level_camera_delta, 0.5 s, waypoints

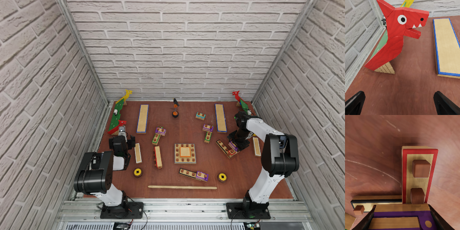R 378 845 446, 0 100 -3, 50 -3 -87, 63. L -301 827 495, -28 43 86, 96 20 21, 93. Camera 903, 0 78 63, 100 0 0

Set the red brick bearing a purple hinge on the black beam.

R485427497501475500459
